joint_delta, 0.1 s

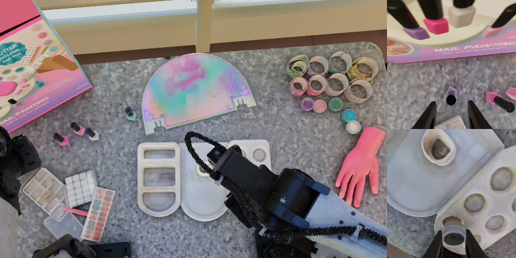R joints 50 56 33 -59 2 11, 106 -112 69, 13 10 -99, 63 -77 0, 27. L joints 28 61 28 -23 4 6, 239 346 79, 52 21 -83, 37 -93 -1, 38. Camera 56 -4 815, 25 -2 -97, -9 -100 0

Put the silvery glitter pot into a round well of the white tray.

R509500491510501507494 L502511489527501502499
